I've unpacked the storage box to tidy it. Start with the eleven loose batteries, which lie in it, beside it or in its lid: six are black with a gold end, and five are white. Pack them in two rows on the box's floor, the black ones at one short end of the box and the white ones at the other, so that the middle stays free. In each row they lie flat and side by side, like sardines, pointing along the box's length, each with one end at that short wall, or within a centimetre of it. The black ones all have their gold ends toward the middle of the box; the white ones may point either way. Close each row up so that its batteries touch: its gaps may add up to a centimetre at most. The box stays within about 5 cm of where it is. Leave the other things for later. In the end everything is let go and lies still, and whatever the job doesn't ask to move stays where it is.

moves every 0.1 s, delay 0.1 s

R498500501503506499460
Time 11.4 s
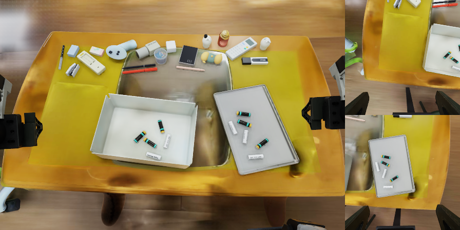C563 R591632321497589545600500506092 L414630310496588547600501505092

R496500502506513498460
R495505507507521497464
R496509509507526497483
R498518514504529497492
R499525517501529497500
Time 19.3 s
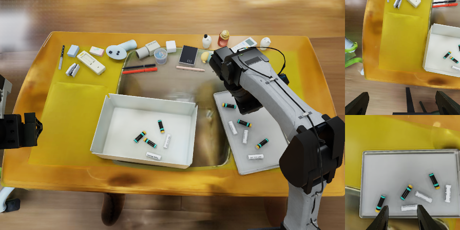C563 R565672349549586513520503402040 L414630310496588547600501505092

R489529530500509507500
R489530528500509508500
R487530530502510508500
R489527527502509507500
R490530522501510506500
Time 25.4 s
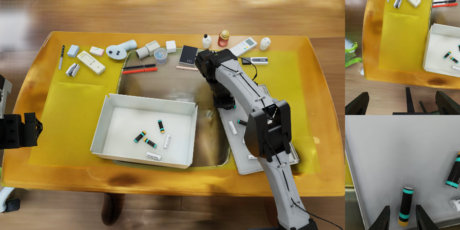C563 R554702363540592500499500400037 L414630310496588547600501505092

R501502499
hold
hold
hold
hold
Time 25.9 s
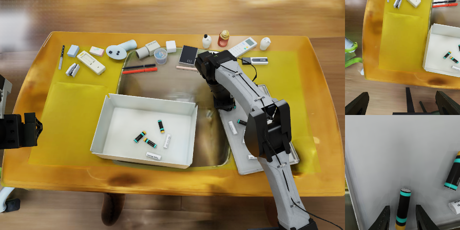C563 R554703363540592499499500400037 L414630310496588547600501505092

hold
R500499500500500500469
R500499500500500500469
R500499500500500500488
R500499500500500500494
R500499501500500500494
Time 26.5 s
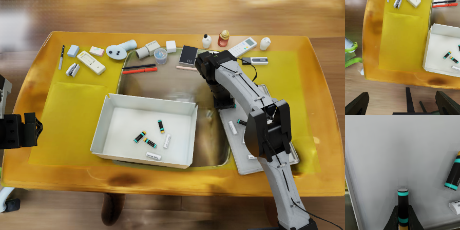C563 R554703363540592499499500400013 L414630310496588547600501505092

R500500501500500500494
R499485503503500501490
R498471505506500502490
R494463503505494502490
R490455501504487502490
R483446499504480502490
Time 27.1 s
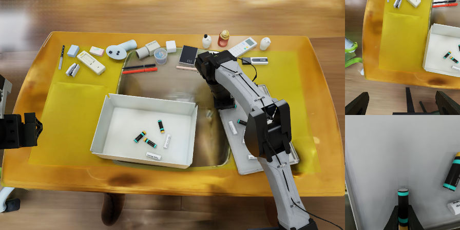C563 R554702362540592499501499400013 L414630310496588547600501505092

R478441497504475502490
R475443492502472501490
R476449489501471499490
R474455486500471499490
R473457485500471499490
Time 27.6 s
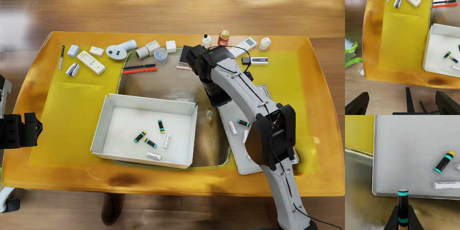C563 R543688360535593512534499406013 L414630310496588547600501505092

R471458485501472499490
R470459485501473500490
R469461487502474500490
R468461489503475501490
R466465489504475501490
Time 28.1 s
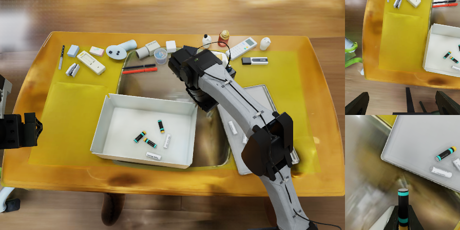C563 R532682354531593519561496421013 L414630310496588547600501505092

R464467490505474501490
R462472489505474501490
R462476489505474501490
R464481489505474501490
R465485488504474502490
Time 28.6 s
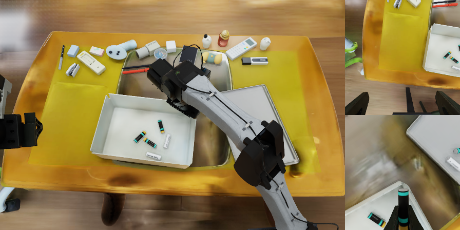C563 R516680349524593528583495445013 L414630310496588547600501505092

R466488489504475502490
R466490489503475502490
R466493490503475502490
R467496491503474502490
R469502492502475501490
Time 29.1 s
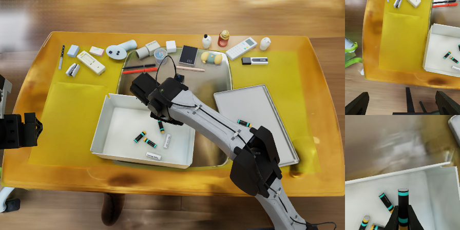C563 R501686346512593535596498473013 L414630310496588547600501505092

R472506492501476500490
R471509493502475501490
R472514493501474500490
R481509492500479499490
R482508494500479499490
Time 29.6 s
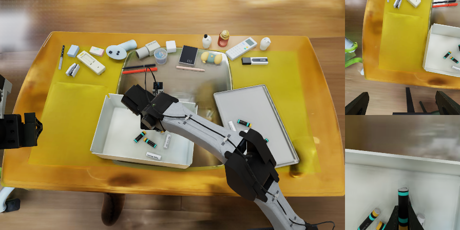C563 R489693344499592539600500502013 L414630310496588547600501505092

R483511495500480499490
R484511495500481499490
R487513494500483499490
R489514494499486499490
R492513494499488499490
